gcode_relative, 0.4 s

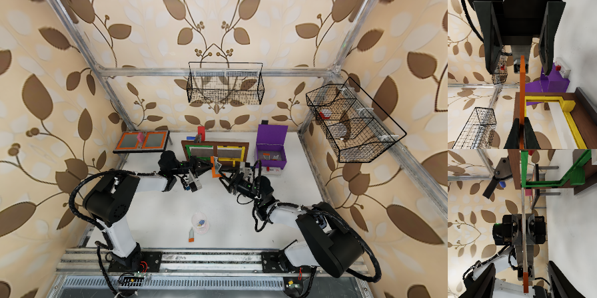R 295 -41 189, 52 86 0, -1 0 -100, 56. L 344 8 184, 7 -100 -1, 0 1 -100, 4. Camera -55 -54 801, 63 0 -78, 0 -100 0

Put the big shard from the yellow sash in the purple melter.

T1 G91 G1 X5.2 Y7.7 Z-0.3 A0.0 B0.0 C0.0 S56.3
T2 G91 G1 X0.0 Y0.0 Z0.0 A0.0 B0.0 C0.0 S0.0
